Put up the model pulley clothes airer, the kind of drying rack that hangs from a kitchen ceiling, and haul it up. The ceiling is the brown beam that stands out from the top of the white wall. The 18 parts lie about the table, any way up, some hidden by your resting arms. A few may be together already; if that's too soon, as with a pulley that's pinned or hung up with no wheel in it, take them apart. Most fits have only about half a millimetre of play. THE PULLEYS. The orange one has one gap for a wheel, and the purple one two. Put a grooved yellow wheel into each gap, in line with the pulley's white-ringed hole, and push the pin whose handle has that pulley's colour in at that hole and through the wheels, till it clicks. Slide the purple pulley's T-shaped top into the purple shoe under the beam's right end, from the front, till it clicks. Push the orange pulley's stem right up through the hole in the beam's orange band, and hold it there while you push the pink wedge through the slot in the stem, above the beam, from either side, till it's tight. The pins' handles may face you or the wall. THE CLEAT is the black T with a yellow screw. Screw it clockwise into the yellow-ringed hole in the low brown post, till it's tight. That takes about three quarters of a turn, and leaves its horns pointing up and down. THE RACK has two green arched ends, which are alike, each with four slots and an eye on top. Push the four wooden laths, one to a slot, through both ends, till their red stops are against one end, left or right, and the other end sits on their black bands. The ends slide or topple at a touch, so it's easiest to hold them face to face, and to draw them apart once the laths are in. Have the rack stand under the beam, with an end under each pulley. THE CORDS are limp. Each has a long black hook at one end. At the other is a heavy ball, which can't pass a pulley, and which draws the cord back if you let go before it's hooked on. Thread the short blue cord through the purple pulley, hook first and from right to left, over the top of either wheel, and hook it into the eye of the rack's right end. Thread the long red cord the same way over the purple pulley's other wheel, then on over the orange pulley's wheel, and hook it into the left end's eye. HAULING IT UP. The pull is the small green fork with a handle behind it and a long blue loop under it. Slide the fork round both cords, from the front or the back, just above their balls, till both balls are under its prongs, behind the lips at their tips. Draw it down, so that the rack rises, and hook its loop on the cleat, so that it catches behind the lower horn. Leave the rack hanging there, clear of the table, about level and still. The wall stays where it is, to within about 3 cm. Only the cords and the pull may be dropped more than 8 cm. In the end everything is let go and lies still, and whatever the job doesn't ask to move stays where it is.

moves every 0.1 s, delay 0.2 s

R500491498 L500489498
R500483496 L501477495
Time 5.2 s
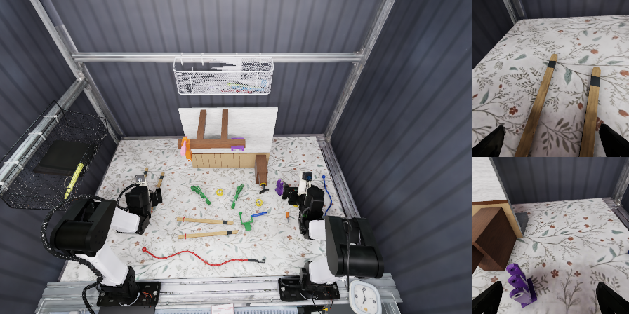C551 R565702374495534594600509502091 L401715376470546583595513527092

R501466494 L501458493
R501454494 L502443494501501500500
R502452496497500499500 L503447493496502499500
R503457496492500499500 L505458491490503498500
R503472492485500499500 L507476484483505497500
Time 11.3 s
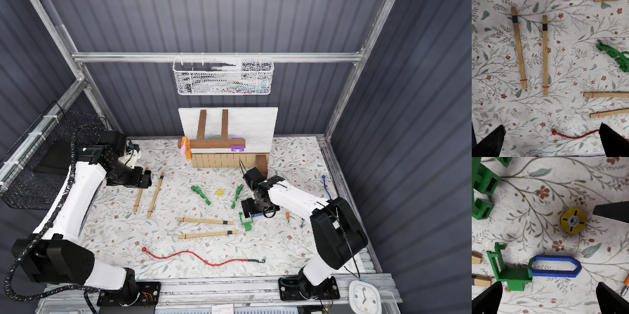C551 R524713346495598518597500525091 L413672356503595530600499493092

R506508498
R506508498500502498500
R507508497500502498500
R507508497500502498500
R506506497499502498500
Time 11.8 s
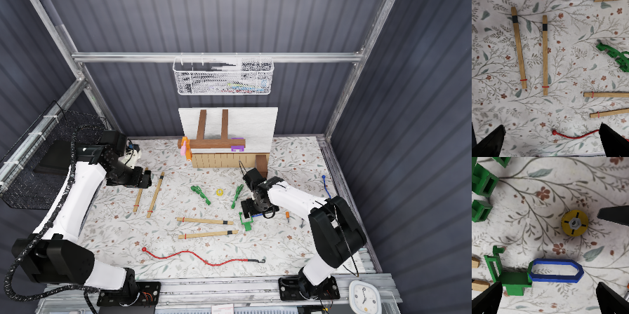C551 R524714347495598518597500525091 L413672356503595530600499493092

R503502500
R502500501
hold
hold
R499504499501501500500
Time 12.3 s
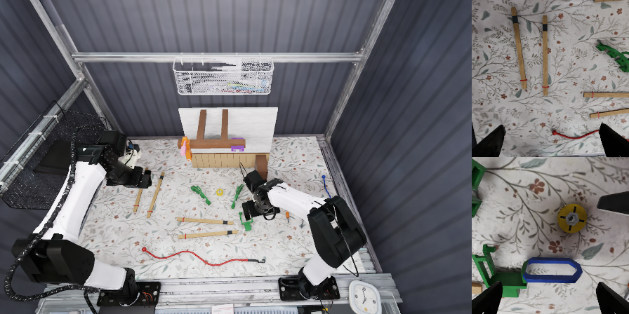C551 R525716346497598518597499524091 L413672356503595530600499493092

R499508497
R499512498
R499513499
R498511501
R498509502
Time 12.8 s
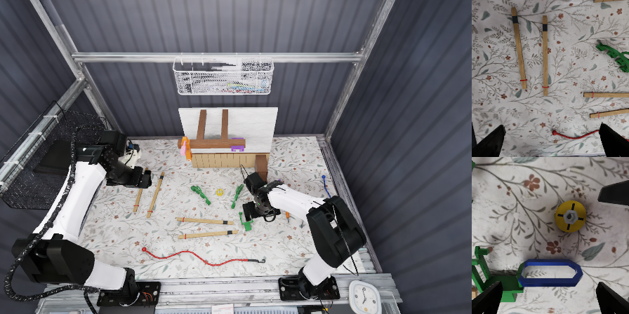C551 R526719345498598518598498522091 L413672356503595530600499493092

R498508502501500500500
R499509503
R500507501
R500506501
R500505501
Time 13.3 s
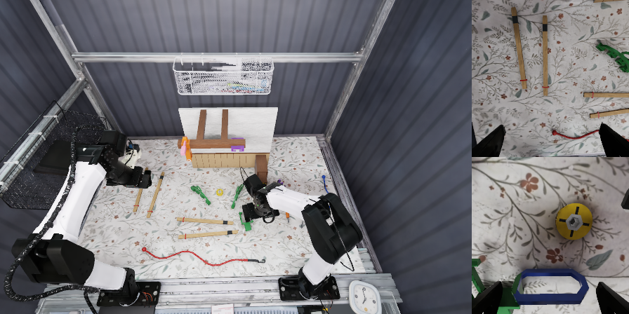C551 R526722346498598519598498522091 L413672356503595530600499493092

R500504501
R500503500
R500502499
hold
R501502499
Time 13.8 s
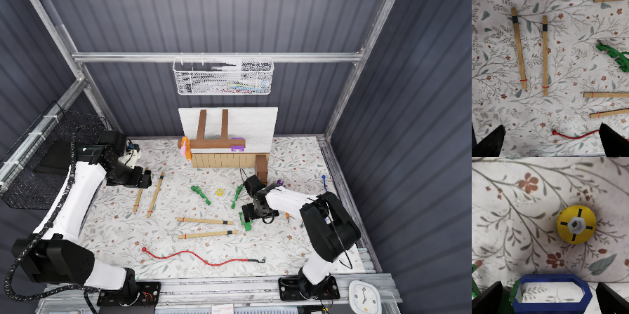C551 R525723347498598519598498522091 L413672356503595530600499493092

R501501499
hold
hold
hold
R500500500500500500460
R500500500500500500460
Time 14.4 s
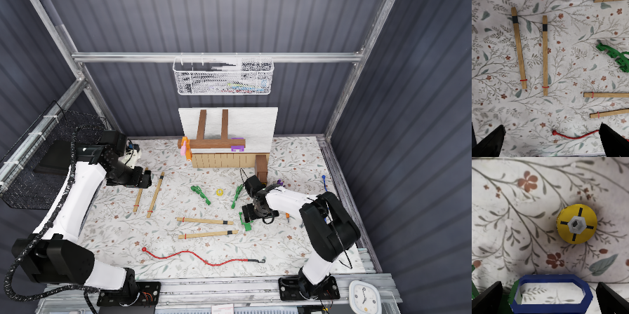C551 R525723346498598519598498522091 L413672356503595530600499493092

R500500500500500500460
R500500500500500500460
R500500500500500500460
R500500500500500500460
R501486500
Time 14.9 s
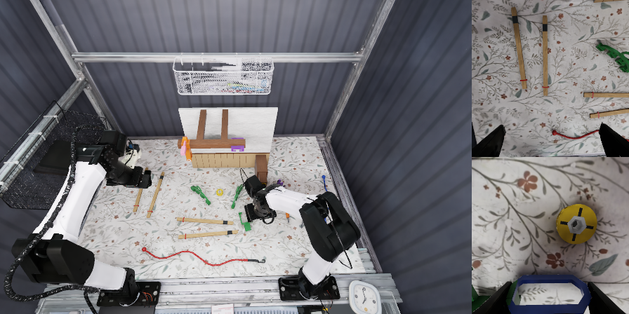C551 R525723347498598519598498522071 L413672356503595530600499493092

R503471501
R510463504500502500490
R515456510502504502490
R521457511503505502490
R524461508502505502490
R525464505502504501490
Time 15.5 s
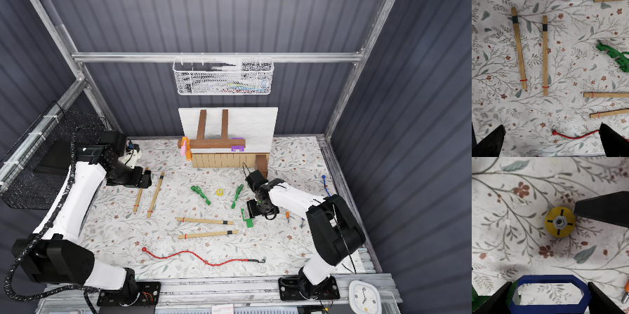C551 R529716348499598519598497518071 L413672356503595530600499493092

R526465504502504502490
R528466504502504502490
R528466504503504502490
R527467506503504502490
R526468508503504503490
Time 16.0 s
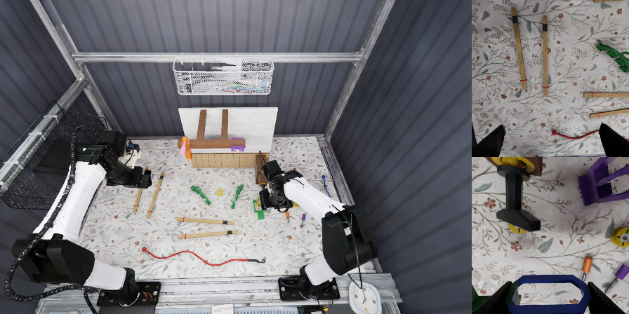C551 R541706350502598520600497509071 L413672356503595530600499493092

R526468510503504503490
R526469510504504503490
R525471512504504503490
R525473515504505503490
R525474518504505503490
